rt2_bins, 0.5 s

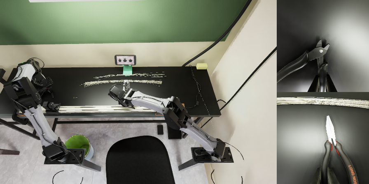R 357 66 14, 60 1 -80, 4 -100 1, 12. L 412 591 13, -1 -1 -100, 60 -80 0, 11. Camera -141 -15 909, 51 1 -86, -1 -100 -2

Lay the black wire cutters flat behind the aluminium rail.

0 128 128 128 127 127 128 180 128 128 128 126 130 128 176
